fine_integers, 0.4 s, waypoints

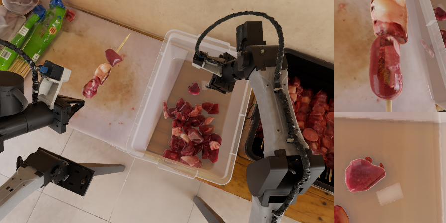R 461 -39 94, 6 41 -91, 100 2 8, 61. L 206 256 220, 61 -28 -74, -13 -96 26, 3. Camera 148 -7 742, 23 9 -97, 38 -93 0
46077,-3904,9388,-19751,-20581,-5024,6131,20572,25582,22014,26873,-467,9560,263

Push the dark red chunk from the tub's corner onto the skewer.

43936,-3646,7678,-18259,-20726,-4035,6240,20579,25597,22018,26880,-462,9567,0
